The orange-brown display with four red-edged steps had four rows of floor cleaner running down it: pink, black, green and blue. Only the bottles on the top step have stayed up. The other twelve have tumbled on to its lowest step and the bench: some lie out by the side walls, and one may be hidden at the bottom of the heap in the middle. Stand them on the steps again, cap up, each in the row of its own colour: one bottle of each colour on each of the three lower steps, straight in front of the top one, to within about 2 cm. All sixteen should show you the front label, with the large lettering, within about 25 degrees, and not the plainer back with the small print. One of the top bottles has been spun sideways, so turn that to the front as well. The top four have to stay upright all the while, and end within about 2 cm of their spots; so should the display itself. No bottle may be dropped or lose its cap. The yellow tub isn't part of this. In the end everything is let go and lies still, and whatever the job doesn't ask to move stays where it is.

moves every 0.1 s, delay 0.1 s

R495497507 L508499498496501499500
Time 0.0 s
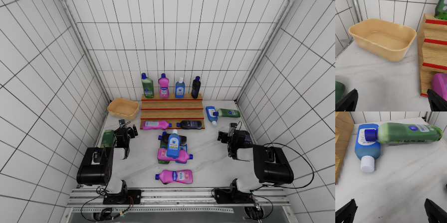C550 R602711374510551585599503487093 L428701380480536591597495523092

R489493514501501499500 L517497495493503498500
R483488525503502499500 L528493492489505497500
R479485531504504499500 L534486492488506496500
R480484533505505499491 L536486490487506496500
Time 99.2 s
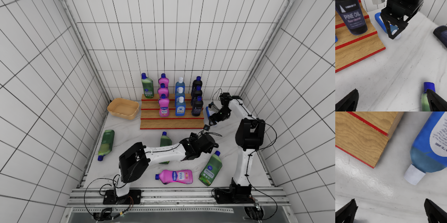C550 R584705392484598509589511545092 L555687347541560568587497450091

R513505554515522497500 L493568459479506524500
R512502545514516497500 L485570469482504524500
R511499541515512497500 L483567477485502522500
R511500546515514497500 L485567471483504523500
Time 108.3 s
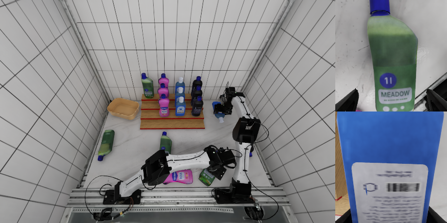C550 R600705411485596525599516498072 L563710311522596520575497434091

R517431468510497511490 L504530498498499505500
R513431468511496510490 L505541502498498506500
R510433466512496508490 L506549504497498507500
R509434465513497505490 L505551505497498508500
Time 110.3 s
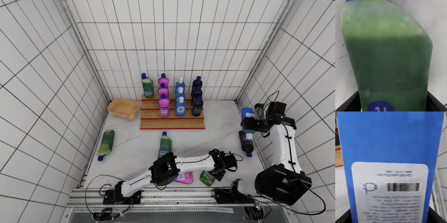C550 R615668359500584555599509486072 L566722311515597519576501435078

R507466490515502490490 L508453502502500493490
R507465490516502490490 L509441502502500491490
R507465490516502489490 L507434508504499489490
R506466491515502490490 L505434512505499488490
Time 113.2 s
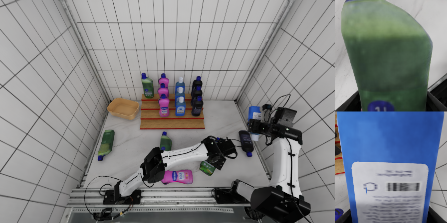C550 R618658353513573567598500482072 L562698321524593526578497438078

L467484534507496498490
L467482535508496497490
L470483532509496496490
L472486529510497496490
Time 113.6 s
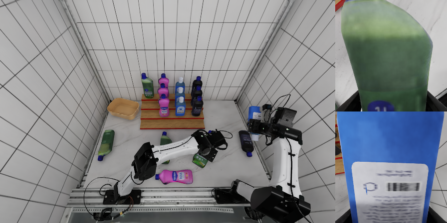C550 R618658353513573567598500482072 L551693331524592532581500441078

L471489527510498496490
L471489528511498495490
L471488530512497494490
L472487532513496493490
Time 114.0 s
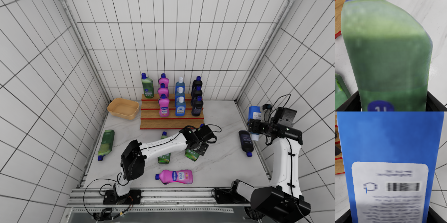C550 R618657353513573568598499482072 L540690339525588540583502444078

L474485533514496492490
L475486534514495491490
L475486534515495491490
L476486535515494491490
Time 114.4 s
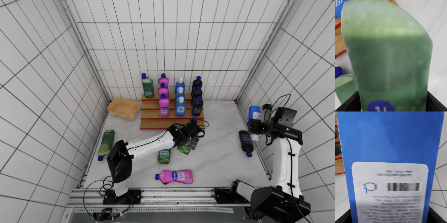C550 R618657353513573568598499482072 L527686349527581552586503450078

L476485535516494491490
L477484536516493490490
L477483537517493490490
L477482537518493490490
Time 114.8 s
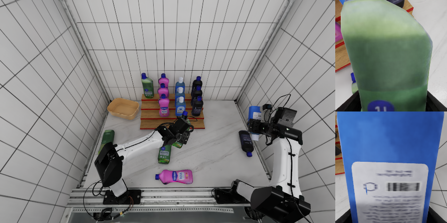C550 R618657353513573568598500482072 L516683358527574562590504457078

L477481537518492489490
L477480537519492489490
L477478538519492489490
L477477539520491488490
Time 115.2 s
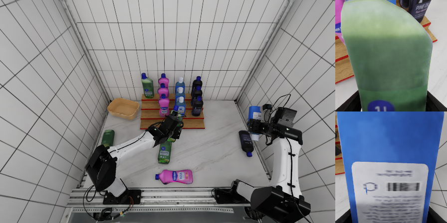C550 R618657353513573568598500482072 L505681367524565573594504465078

L476475539521491488490
L476475538522491488490
L475473538522491488490
L475472538523492487490
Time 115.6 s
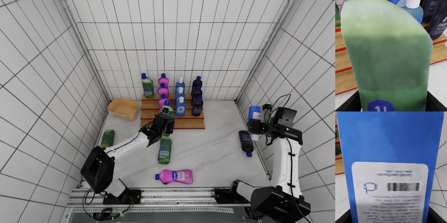C550 R618657353513573568598500482072 L496680376519555581597503475078

L475470538525492487490
L475469538526492486490
L476468538527493486490
L478467539528494487490
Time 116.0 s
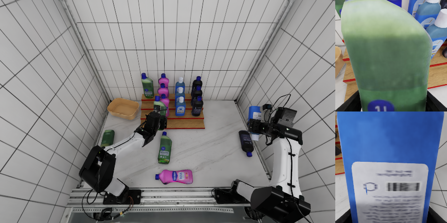C550 R618657353513573568598500482072 L483677387512540591599499488078

L479470541529495488490
L482476542528497491490
L483479541527498493490
L485478541528499495490
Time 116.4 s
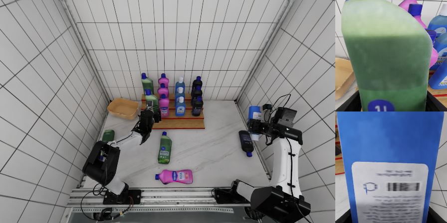C550 R618657353513573568598500482072 L473674399504522597600495497078

L486474541529500496490
L489470540530500498490
L492464538530501498490
L499458527527503498490
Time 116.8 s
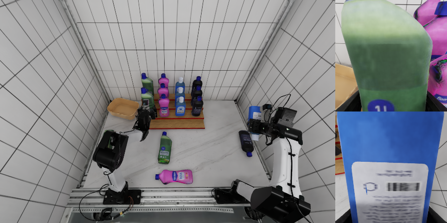C550 R618657353513573568598500482072 L465678411498511599600497503078

L501457521526504498490
L502461518524504499490
L504467515521504499490
L503475513519504499490
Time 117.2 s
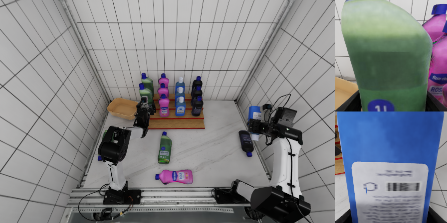C550 R618657353513573568598500482072 L463673417496499600600498504078

L502479511517504500490
L504479509516504499490
L504479509516504500490
L504478509516504500490
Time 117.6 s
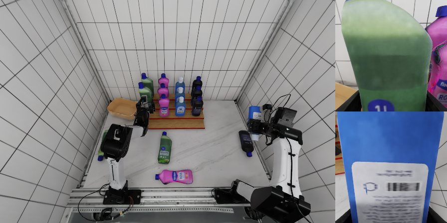C550 R618657353513573568598500482072 L462674420495496600600499505078

L504478509516504500490
L503479509516504500490
L503480508516504500490
L503481509516504500490
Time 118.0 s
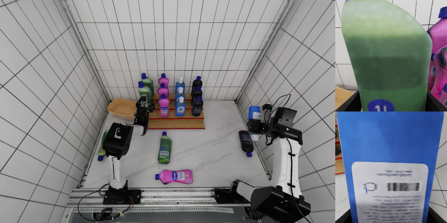C550 R618657353513573568598500482072 L461673423494492600600501506077

L504481506515505500490
L506480503514505499490
L507480500513506499490
L508479500513506498490
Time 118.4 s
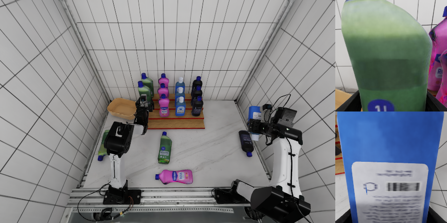C550 R618657353513573568598500482072 L460674424494490599600502506077

L508480500513506498490
L508480500513505498490
L506481499512504498490
L504481498511503498490
